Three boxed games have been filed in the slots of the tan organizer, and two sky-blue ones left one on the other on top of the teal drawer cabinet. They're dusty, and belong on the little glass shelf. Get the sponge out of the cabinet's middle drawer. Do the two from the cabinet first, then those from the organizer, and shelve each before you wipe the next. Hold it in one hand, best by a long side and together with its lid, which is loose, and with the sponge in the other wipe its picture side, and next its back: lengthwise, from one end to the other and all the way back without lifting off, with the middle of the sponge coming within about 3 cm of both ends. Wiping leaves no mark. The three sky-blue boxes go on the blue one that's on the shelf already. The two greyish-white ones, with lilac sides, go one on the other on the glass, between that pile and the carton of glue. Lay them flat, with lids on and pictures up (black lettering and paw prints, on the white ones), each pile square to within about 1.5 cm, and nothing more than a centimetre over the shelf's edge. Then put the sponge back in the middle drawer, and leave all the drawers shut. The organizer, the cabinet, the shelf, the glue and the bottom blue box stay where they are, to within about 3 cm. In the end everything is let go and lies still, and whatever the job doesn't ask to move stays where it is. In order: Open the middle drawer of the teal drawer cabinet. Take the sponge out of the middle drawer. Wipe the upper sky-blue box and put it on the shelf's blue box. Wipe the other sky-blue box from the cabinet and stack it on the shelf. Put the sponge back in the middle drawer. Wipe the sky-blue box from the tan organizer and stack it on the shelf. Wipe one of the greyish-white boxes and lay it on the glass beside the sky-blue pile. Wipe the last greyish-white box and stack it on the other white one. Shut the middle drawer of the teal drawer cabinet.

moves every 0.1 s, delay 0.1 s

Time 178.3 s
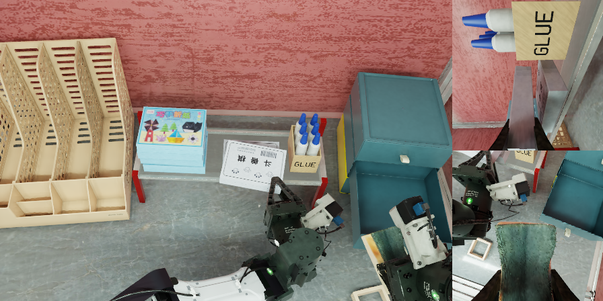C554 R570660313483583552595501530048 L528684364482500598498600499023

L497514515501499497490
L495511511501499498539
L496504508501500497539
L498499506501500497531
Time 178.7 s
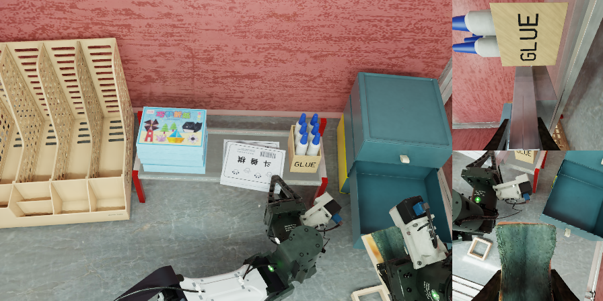C554 R570660313483583553595500530048 L528687367481500598498600499045

L498499505
L498500505
L498501505
L498501505
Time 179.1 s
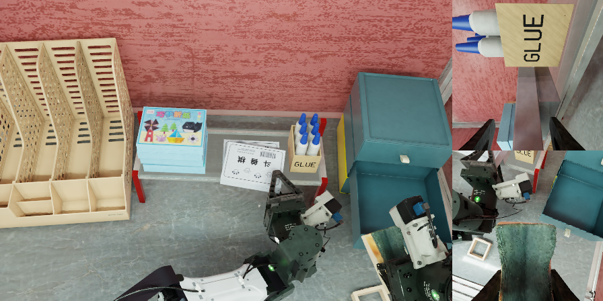C554 R570660313483583553595500530048 L529687367481500598499600500061

L494492486501499496500
L491483467501498494500
L488480462498497484500
L490469462498496472500
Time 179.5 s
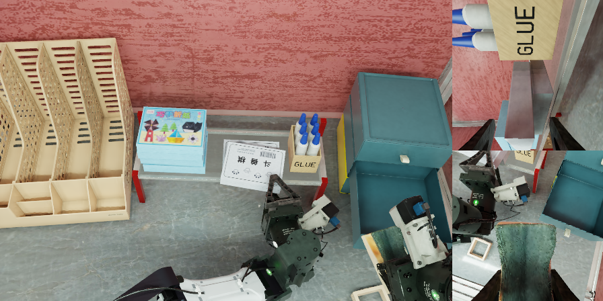C554 R570660313483583553595500530048 L527688364481501598499600499061

L488468473495494456500
L481481482490492447500
L474497490487490441509
L466509493483489435509
